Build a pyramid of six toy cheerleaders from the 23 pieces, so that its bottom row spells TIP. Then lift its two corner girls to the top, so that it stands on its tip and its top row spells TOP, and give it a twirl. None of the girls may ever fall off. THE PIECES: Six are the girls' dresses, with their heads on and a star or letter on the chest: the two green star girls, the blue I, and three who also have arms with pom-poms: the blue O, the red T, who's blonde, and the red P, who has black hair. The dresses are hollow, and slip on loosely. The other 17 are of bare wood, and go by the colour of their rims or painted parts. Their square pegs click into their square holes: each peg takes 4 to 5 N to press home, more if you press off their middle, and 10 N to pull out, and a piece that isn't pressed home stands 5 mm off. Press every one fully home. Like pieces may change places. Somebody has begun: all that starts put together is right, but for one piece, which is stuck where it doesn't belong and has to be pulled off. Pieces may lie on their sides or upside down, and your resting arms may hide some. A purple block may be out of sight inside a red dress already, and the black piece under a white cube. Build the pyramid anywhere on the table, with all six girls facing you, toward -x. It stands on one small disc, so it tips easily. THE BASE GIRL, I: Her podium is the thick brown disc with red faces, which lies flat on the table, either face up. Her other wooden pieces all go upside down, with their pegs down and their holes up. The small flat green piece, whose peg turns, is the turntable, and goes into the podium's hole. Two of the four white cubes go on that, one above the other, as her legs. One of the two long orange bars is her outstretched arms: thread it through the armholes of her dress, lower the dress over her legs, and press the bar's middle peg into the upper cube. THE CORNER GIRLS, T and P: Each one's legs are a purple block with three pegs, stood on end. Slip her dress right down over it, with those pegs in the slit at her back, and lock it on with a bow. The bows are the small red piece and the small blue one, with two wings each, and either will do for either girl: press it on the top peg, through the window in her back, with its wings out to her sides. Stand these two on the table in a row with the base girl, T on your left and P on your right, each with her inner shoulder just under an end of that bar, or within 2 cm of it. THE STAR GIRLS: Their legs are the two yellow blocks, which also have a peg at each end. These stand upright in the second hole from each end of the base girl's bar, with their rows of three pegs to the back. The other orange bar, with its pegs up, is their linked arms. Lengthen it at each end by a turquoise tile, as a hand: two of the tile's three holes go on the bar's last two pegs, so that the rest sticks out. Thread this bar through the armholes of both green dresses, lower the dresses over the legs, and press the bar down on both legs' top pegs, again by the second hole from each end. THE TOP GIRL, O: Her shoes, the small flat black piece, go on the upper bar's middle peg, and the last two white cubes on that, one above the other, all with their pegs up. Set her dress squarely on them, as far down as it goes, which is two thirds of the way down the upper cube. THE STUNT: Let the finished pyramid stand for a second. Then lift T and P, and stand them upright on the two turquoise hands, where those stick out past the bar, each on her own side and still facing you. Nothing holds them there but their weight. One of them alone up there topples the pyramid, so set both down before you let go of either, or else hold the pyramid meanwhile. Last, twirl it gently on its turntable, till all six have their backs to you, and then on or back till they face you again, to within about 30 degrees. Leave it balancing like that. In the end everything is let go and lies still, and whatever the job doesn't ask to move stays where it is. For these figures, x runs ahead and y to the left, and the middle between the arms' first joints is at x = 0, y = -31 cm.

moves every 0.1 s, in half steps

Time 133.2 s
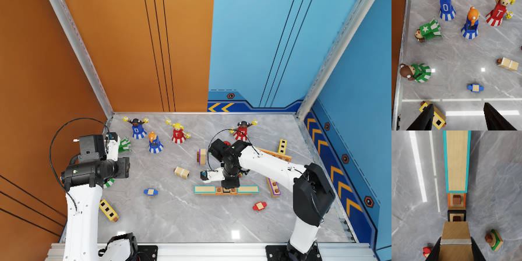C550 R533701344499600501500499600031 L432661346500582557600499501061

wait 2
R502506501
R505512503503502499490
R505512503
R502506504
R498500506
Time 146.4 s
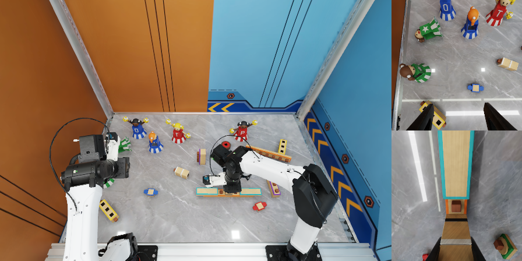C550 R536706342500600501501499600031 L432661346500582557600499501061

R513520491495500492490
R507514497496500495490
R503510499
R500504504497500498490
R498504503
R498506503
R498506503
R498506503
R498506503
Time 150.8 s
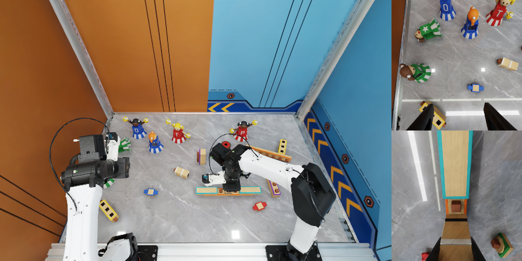C550 R535706343501600501501499600031 L432661346500582557600499501062

R505526489496500488490
R508536484496500483490
R511540483495502482490
R514548478494502480490
R513548480491502480490
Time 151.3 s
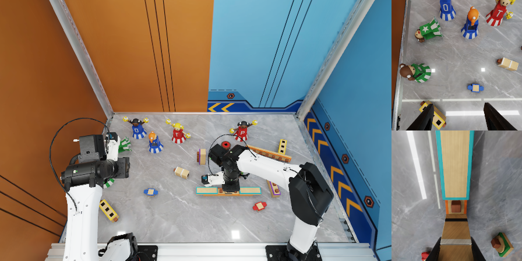C550 R535706343504600502501498600031 L432661346500582557600499501062

R513548480492502483490
R513548480491502485490
R516548479492502486490
R511536486494502491490
R508526491494500498490
R505516496495500504490
R500506500496500510490
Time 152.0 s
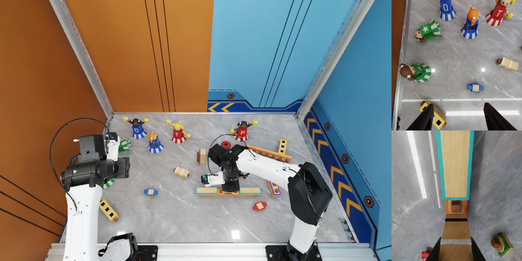C550 R535706343504600501501499600031 L432661346500582557600499501062

R500506500497500508490
R498506499
R499508497
R499506497
R499508497
R499506497
R499508497
R499508497
R499506497
R499506497
R499508497
R499508497
R499508497
R499506497
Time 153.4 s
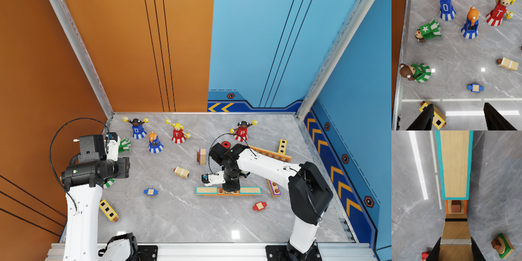C550 R535706343503600500501500600031 L432661346500582557600499501062

R499506497
R498506499
R498506499
R498506499
R498506499
R498506499
R498506499
R498506499
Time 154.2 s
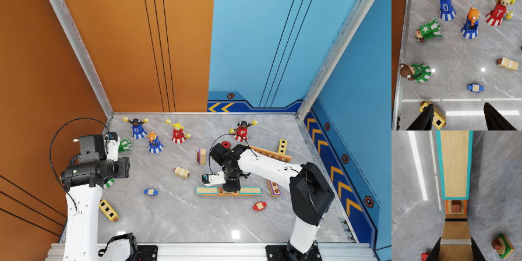C550 R535706343502600501501499600031 L432661346500582557600499501062

R498506499
R498506499
R498502499
R498500496
R498498496
R498494496
R498496496
R498496496
R498496496
R498496496
R498496496
R498496496
R498496496
R499496497
R499496497
R501496498
R499496497
R499496497
R499496497
R501496498
R501496498
R501496498
R499496497
R499496497
R501496498
R501496498
R501496498
R499496497
R499496497
R501496498
R501496498
R501496498499500502532 L506526506483500496532
R499496497499500502532 L514550511468500491532
R503496495497500501527 L521568518456500491517
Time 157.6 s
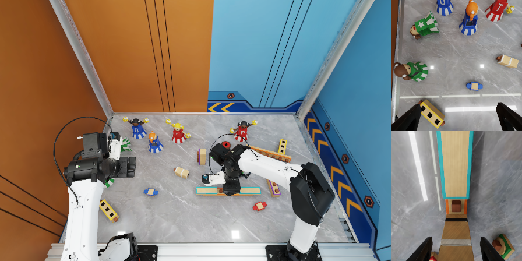C550 R535706343501600501501499600060 L433663347501585553600498500092

R506496490497500498500 L523574520452500490500
R510478488 L525570513454500494500
R511460486495500497500 L525558506457500496500
R511444486495500497500 L526558504456500498500
R506434490 L526564500453500499500
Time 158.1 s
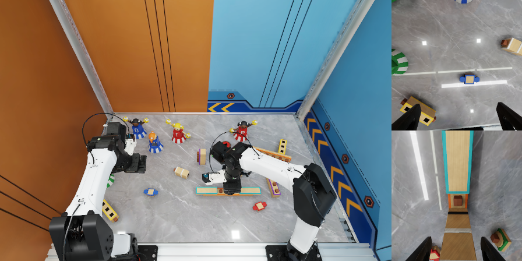C550 R536703343502600500501500600062 L439680351507597523600494498092

R508432488 L528566494451500502500
R511436486496500495500 L528566489452502505500
R512438484494500494500 L527564484452502505500
R514438485494500494500 L525564480451502507500
R512440489495500497500 L522560473451500509500
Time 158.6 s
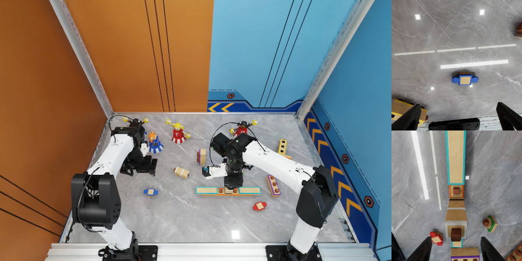C550 R535691343501600501501499600062 L445694352506600494600494496092

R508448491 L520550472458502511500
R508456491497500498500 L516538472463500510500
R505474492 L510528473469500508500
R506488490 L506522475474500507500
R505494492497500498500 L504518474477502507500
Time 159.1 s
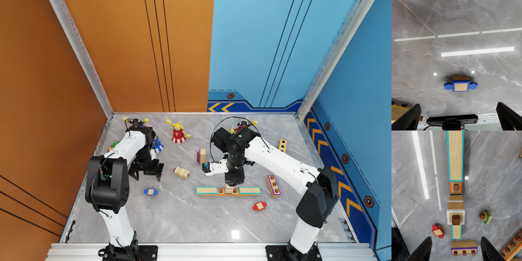C550 R535684343500600501502499600062 L449704350501597475600497494092

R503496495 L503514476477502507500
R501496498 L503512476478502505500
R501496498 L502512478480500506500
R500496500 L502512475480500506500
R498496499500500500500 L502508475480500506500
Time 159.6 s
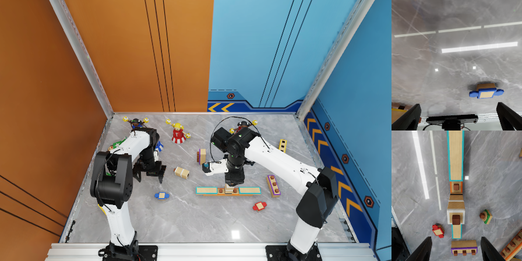C550 R535684343500600501502499600062 L451708350499595469600499492092

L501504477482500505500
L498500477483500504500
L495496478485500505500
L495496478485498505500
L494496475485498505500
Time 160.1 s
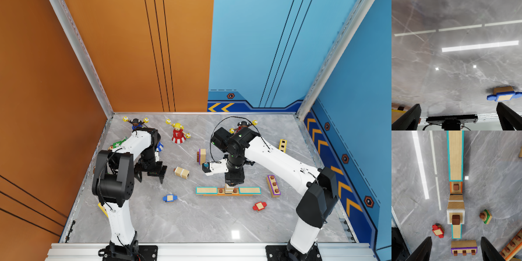C550 R535684343500600501502499600062 L451709350498595468600499492092

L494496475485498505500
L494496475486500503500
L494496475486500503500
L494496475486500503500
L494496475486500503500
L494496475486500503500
